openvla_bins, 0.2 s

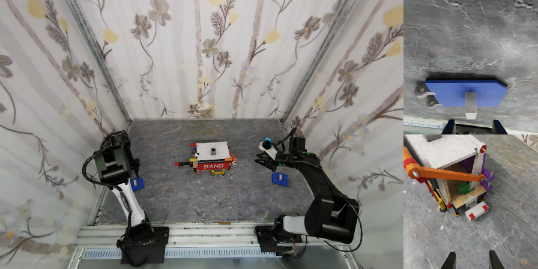R 287 122 835, -72 5 69, 49 -67 55, 30. L -370 232 896, 13 90 41, 93 -26 28, 35. Camera 893, 1 -64 -77

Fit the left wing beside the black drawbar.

128 128 128 128 128 128 82 128 129 128 127 128 127 97
